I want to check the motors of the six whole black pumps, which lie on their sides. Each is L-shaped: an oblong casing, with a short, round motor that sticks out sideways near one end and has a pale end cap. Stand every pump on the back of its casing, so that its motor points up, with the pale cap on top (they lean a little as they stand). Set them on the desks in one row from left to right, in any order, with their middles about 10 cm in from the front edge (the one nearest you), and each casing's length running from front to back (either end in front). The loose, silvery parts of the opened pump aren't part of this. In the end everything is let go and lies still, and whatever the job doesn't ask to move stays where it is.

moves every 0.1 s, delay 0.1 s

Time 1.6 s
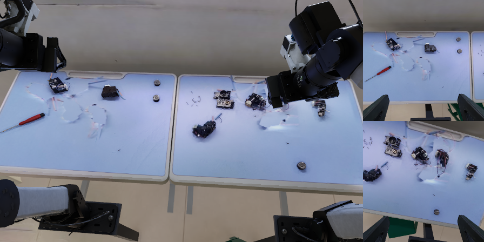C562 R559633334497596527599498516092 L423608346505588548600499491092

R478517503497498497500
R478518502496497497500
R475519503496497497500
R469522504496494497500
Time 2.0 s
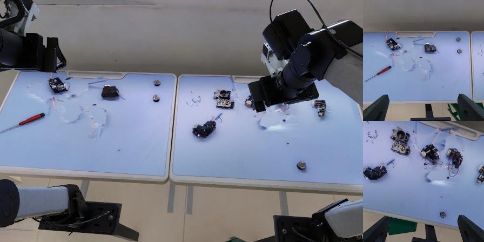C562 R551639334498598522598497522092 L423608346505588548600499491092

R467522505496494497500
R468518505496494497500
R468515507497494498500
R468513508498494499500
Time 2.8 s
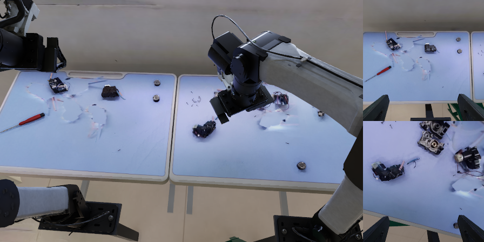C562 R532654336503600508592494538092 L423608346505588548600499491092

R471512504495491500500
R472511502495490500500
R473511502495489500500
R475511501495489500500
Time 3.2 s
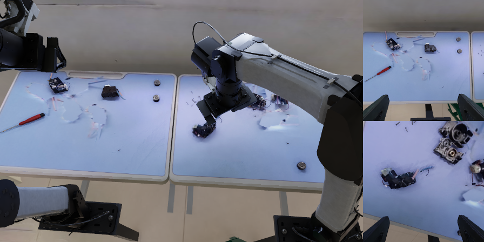C562 R525660337504600503589495545092 L423608346505588548600499491092

R476511501494489500500
R478511501494489500500
R479510501494489500500
R483505500496491501500
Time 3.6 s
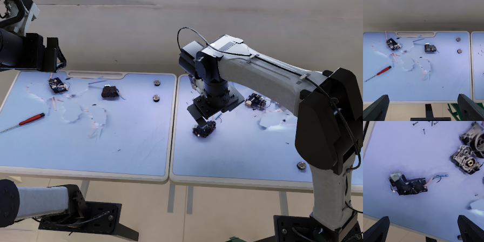C562 R519664338506600497585496553092 L423608346505588548600499491092

R485505500496492501500
R486504500496492501500
R486505500496492501500
R487506499496491500500
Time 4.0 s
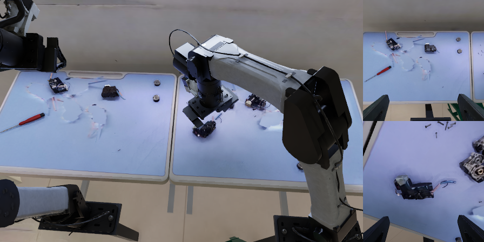C562 R516666338507599493581498558092 L423608346505588548600499491092

R488506499496491500500
R488505499496492501500
R490505499495491500500
R491505499494490500500
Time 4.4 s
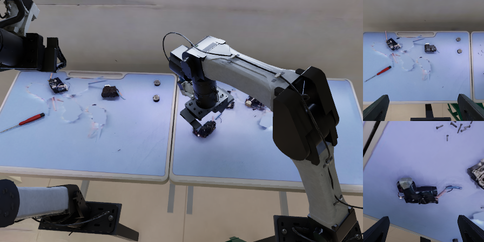C562 R515668338510599489578499563092 L423608346505588548600499491092

R491504499496492501500
R492503499498494502500
R493500498499496502500
R493500499499497502500
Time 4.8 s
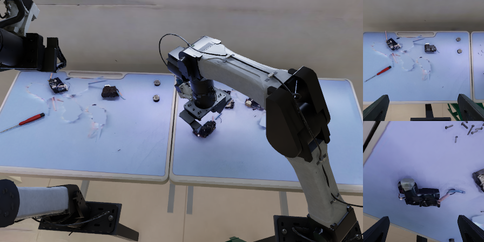C562 R515670338511598486574501567092 L423608346505588548600499491092

R493500499499497502500
R493499499499497502500
R494500499
R496501498
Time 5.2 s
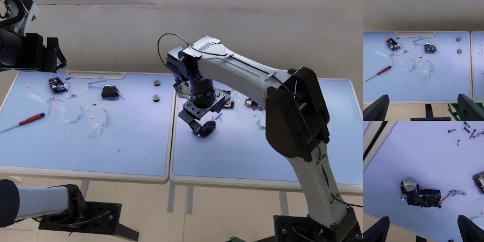C562 R513669338510599486573502568092 L423608346505588548600499491092

R499501499
hold
hold
hold
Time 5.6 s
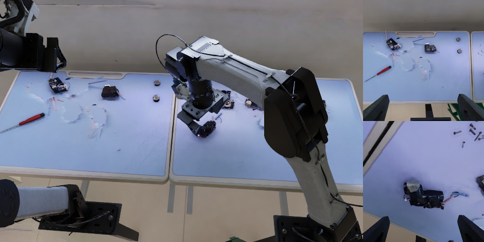C562 R513670338510598485572503569092 L423608346505588548600499491092

hold
R500509500499501498500
R500518500498501497500
R501525499497501496500
R501527499497502496500
R501523499497502496500
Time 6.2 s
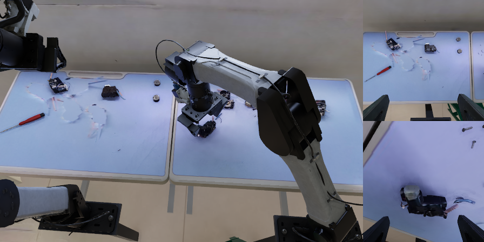C562 R513675337513597482572503569092 L423608346505588548600499491092

R501519499497502496500
R500513500499502498500
R499507501
R499502501
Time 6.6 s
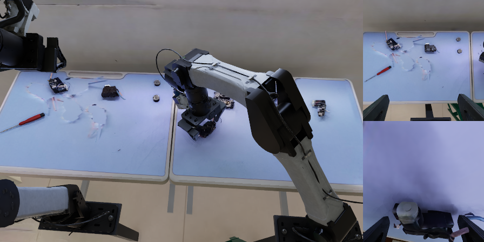C562 R513681337516596478572504569092 L423608346505588548600499491092

hold
R500501499501502499494
R500501499501502499494
R501501499501502499488
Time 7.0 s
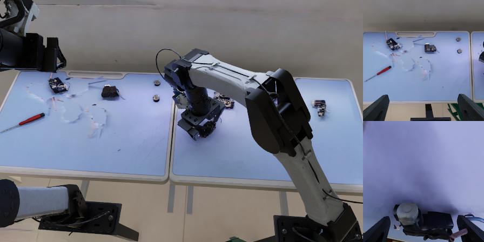C562 R513681337516596478572503569089 L423608346505588548600499491092

R501501499500501499488
R503501499500501499488
R502500500500500499488
R502500500500500499488
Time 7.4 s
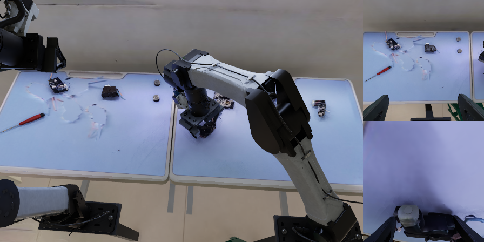C562 R513682337516596479573503568072 L423608346505588548600499491092

R501499501500500500488
R500500501500500501488
R500499501500500501488
R501499500500500500494
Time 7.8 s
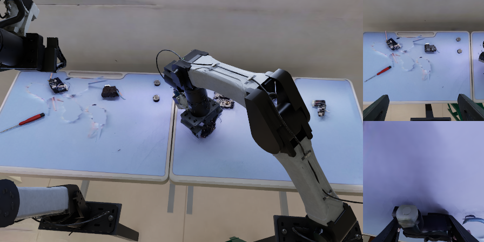C562 R513682337516596479573503568062 L423608346505588548600499491092

R501499500500500500494
R501494500500500500494
R501489500500500500504
R498481500502500506500
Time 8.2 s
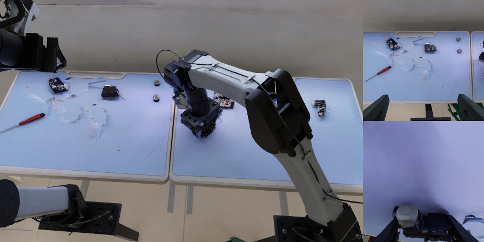C562 R513682337516596478573503568062 L423608346505588548600499491092

R496473500505500512500
R493463498507499519500
R490454496508498524500
R491462498506498519500
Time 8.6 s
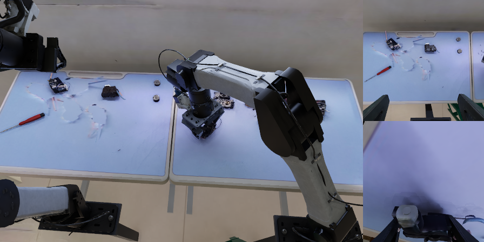C562 R512678335507598483573507568062 L423608346505588548600499491092

R496474499502498511500
R499488500500499505500
R501494500499499503500
R501494501500499503500
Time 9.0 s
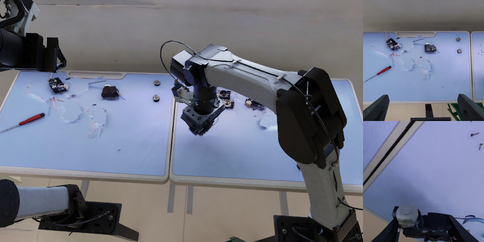C562 R510671334497599486571512569062 L423608346505588548600499491092

R501493502500499503500
R501493502
R500492502
R499493501
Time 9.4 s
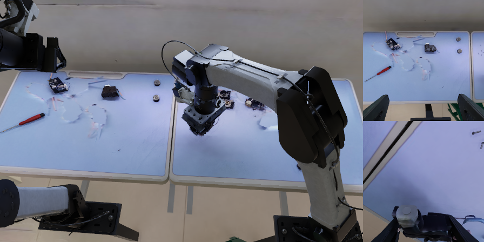C562 R511672334496599485571513569062 L423608346505588548600499491092

R499494501
R500497501
hold
hold
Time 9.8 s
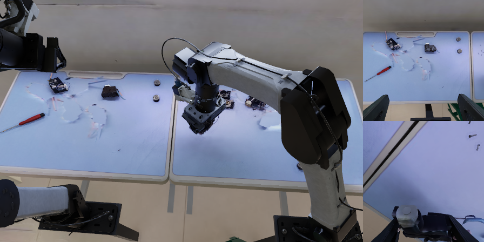C562 R510670335495599486570514570062 L423608346505588548600499491092

hold
R496496497504497506500
R491492493507495512500
R488489487509492517500
R485490483509491518500
R485496480508489518500
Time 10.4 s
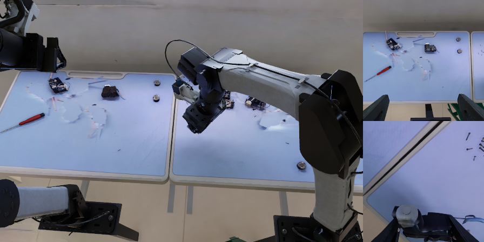C562 R508667335480598497566516574062 L423608346505588548600499491092

R485502478507489517500
R484505476506488516500
R483506475506488516500
R483506477507487517500
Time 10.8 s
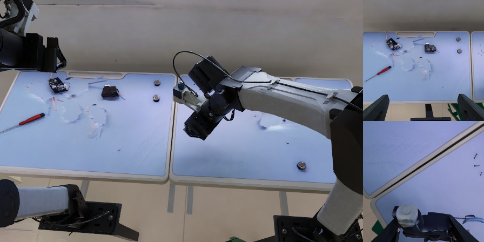C562 R504667332460591507555518581062 L423608346505588548600499491092

R484507477507487517500
R485509478507487517500
R486511477506487517500
R487512478506487517500
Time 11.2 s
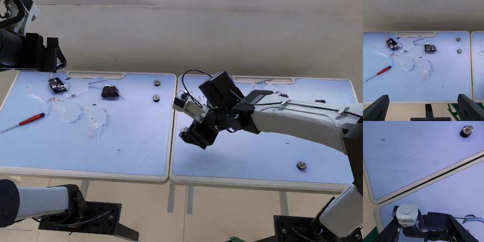C562 R500668329440579514543517589062 L423608346505588548600499491092

R489513478506487517500
R491513480506487516500
R493514482506488516500
R494516484506488516500
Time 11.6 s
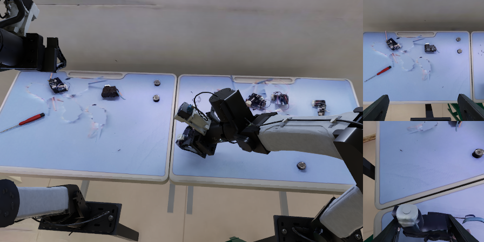C562 R496669325423562516529511595062 L423608346505588548600499491092

R498523485504488514500
R502530485502488512500
R501529485502488513500
R502524486499491507500
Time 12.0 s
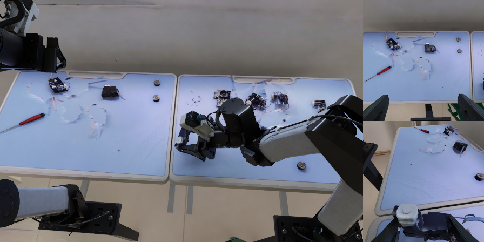C562 R494670324410540515517501599062 L423608346505588548600499491092

R502525486497491505500
R501520490501492508500
R501523492499494505500
R504529489494496499500
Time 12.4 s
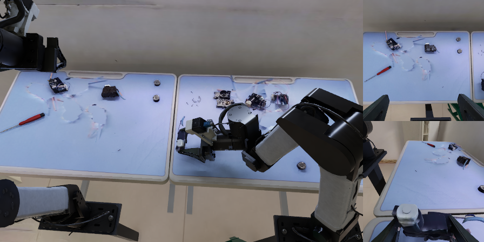C562 R493672323404528510509495599062 L423608346505588548600499491092

R502522491494497498500
R502516494495498499500
R502515495495499498500
R502514496495500498500
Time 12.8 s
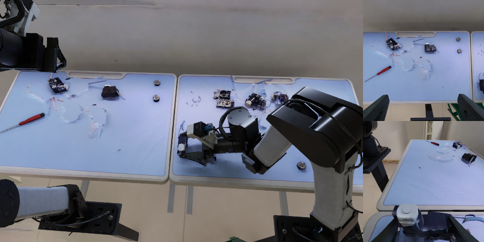C562 R494674322404527507506497600062 L423608346505588548600499491092

R502514496496500498500
R502514496496500498500
R502512496496500498500
R501507497497500499500
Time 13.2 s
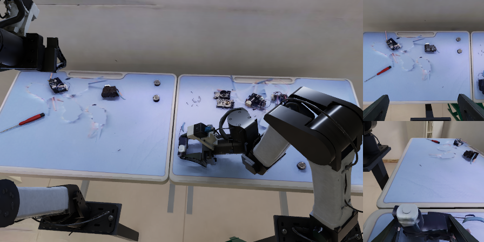C562 R494677321404528506506498600062 L423608346505588548600499491092

R500503499
R500502499
hold
hold
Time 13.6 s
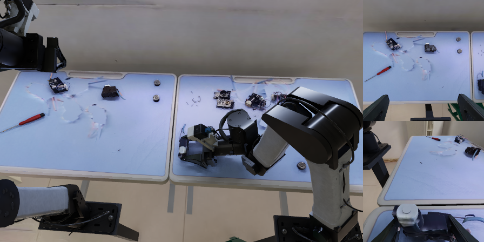C562 R494678321404529506506500600062 L423608346505588548600499491092

hold
R500500500500500500531
R500500500500500500531
R500500500500500500517
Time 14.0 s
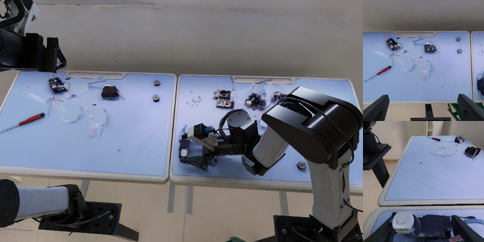C562 R494678321404529506506500600083 L423608346505588548600499491092

hold
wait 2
R508491500 L493511508498503501500
R517481499 L486521516496505503500
R516478500 L486521515496505502500
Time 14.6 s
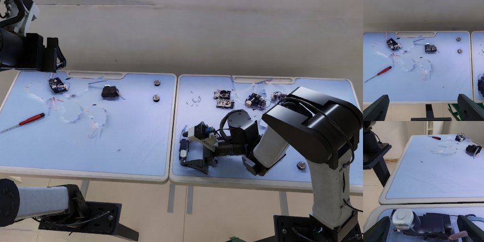C562 R496679320405531505506503600091 L422609347505588548600500491092

R519468505505499499500 L487523514495506502500
R527472504504498494500 L487521515496507502500
R528469506507498494500 L487521515496507502500
R528467510510496495500 L486525516495508502500
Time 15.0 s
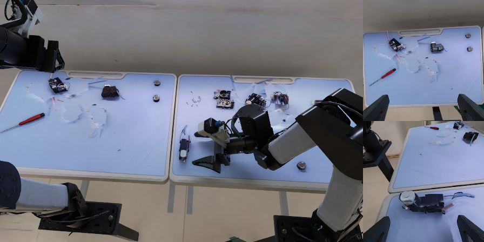C562 R505675320408539504509512599091 L417616352503591542599503486092

R531472511510495493500 L486525517495509502500
R524471516513495495500 L488522514496508501500
R523467521516494496500 L488523515496508501500
R527471521513494493500 L486524516496508501500
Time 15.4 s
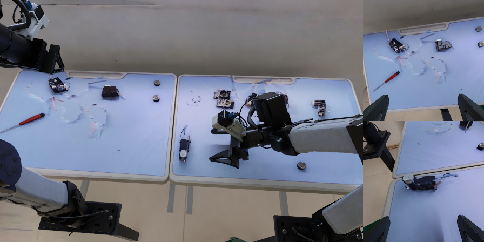C562 R517671320413550501511516598091 L413624357503593537598505479092

R523474521514495495500 L488520513497507501500
R523474525516494494500 L487522514496507501500
R528477525513494490500 L486522516496508502500
R523480524513495492500 L488518513496507501500
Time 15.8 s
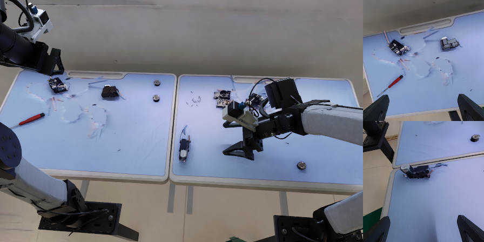C562 R526667323419558497510518598091 L409631362504595531596505473092

R525484528514494490500 L486518515497507502500
R531490525509495486500 L483515518498508504500
R537493530508495483500 L480517522498509505500
R538494533509495482500 L479519522496509505500
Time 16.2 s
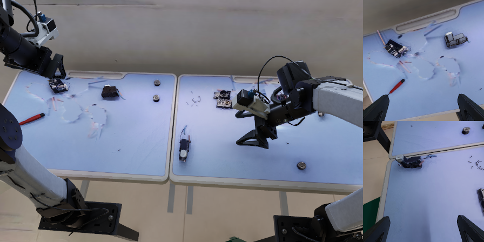C562 R535663329426567496510516598091 L406640365505597524594504465092

R537496532508494481500 L478519521496509505500
R537497531507494480500 L478517520497509506500
R536499530505495480500 L479517518496509506500
R536499529504495480500 L480517518496510506500
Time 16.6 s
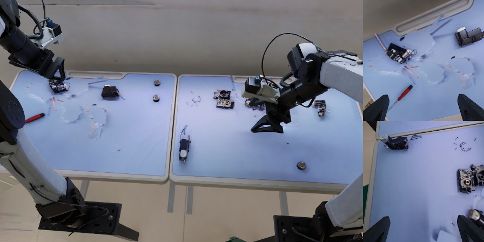C562 R546662337438579495510514598091 L401648371503599517590505456092

R534500527503496479500 L480517517496510506500
R534500526503496479500 L481517515495509505500
R533500525502496479496 L481515514495509505500
R533500524501496479500 L482515513495509505500
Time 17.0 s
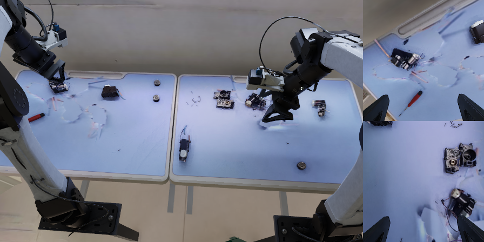C562 R555663345454589492511514598091 L396655376500599510585505447092

R531500524501496479500 L483515512495509505500
R530501522501497479500 L483515511495509505500
R528501521500497478500 L484514511494509505500
R527500519499497478500 L485514510494509505500
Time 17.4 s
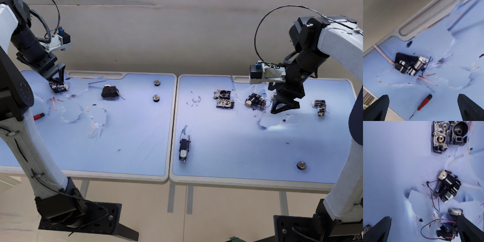C562 R563664351471595489512515598088 L393661379497600504579505439092

R525500519499497478500 L486513510494509506500
R523500518499498479500 L488512508495509506500
R515499513500498484500 L491507507497507504500
R512499511500498484500 L493506506496507504500
